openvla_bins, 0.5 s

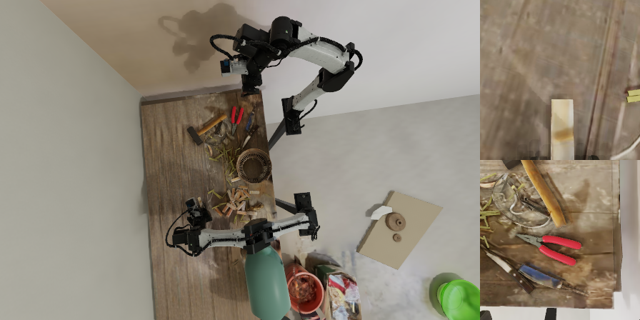R 7 -296 706, -43 18 89, -12 -98 14, 94. L -197 233 920, -12 -49 86, 93 -37 -8, 31. Camera 960, 0 -14 -99

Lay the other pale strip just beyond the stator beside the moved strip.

128 128 128 128 128 128 255 132 123 102 128 118 130 87
